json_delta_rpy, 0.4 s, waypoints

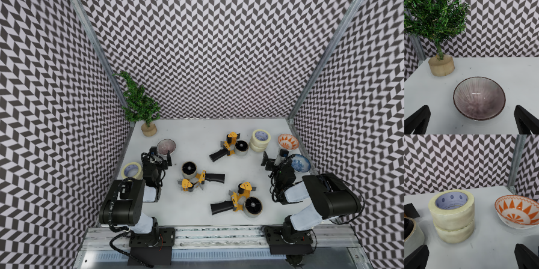R 360 -312 116, 98 -15 -15, -15 -99 -2, 95. L 374 307 129, 99 2 -14, 2 -100 -1, 95. Camera -115 77 881, 63 0 -78, -1 -100 -1

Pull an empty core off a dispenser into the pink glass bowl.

{"right": {"position": {"x": -15.1, "y": 48.1, "z": 6.2}, "rotation": {"roll": -3.9, "pitch": 6.0, "yaw": 13.7}, "grip": 0.81}, "left": {"position": {"x": -20.2, "y": -36.2, "z": 7.5}, "rotation": {"roll": 3.2, "pitch": 13.1, "yaw": -5.2}}}
